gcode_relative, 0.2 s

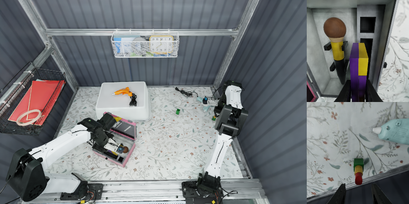R 421 -488 76, -1 0 -100, 89 -46 -1, 38. L 194 192 91, 6 -1 -100, -90 42 -5, 19. Camera -133 -60 867, 64 0 -77, -2 -100 -1

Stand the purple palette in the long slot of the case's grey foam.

T1 G91 G1 X0.0 Y0.0 Z0.0 A0.0 B0.0 C0.0 S37.4
T2 G91 G1 X-0.3 Y0.0 Z-0.5 A0.1 B0.3 C0.0 S5.8
